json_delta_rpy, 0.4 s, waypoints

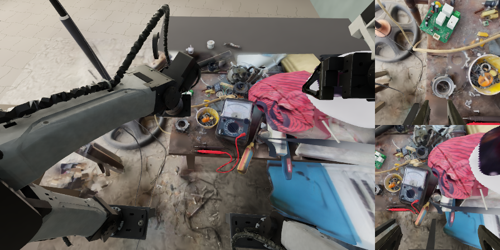R 279 -274 323, 49 0 -87, 1 -100 1, 93. L 344 59 124, 43 1 -90, 4 -100 1, 23. Camera 61 -4 564, 45 5 -89, 6 -100 -2

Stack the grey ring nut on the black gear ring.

{"right": {"position": {"x": -0.1, "y": 0.1, "z": 0.0}}, "left": {"position": {"x": -6.2, "y": 4.9, "z": 24.9}, "rotation": {"roll": 1.3, "pitch": -2.0, "yaw": 0.3}, "grip": 0.53}}
